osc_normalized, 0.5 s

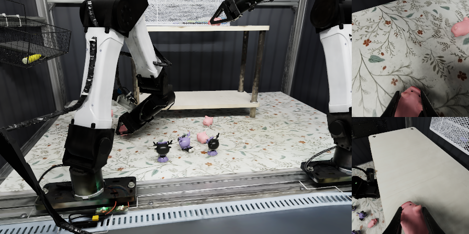R 447 -81 365, 39 77 -51, 89 -46 -1, 30. L 323 261 19, 37 67 -65, 87 -49 0, 31. Camera -445 175 364, 92 -12 -37, -13 -99 0

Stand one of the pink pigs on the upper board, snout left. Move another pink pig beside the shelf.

[-0.003, -0.002, -0.001, -0.002, -0.002, -0.003, 0.47, 0.000, 0.000, 0.000, 0.000, 0.000, 0.000, 0.44]
